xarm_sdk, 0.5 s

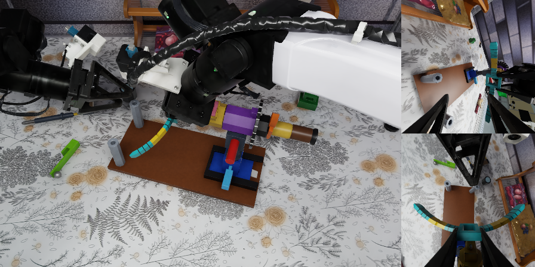R 328 35 187, 36 41 -84, 93 -27 27, 38. L 376 143 151, 10 -89 -44, -38 -45 81, 70. Camera -30 4 590, 59 -2 -81, -2 -100 1
right.set_servo_cartesian([327.7, 35.1, 186.7, 162.0, -28.6, 82.8])
right.set_gripper_position(339)
left.set_servo_cartesian([375.9, 143.1, 151.0, 118.6, -22.4, -5.1])
left.set_gripper_position(625)

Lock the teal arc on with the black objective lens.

right.set_servo_cartesian([330.2, 37.3, 192.7, 159.8, -29.0, 82.8])
right.set_gripper_position(0)
left.set_servo_cartesian([375.9, 143.0, 151.0, 118.8, -22.5, -5.2])
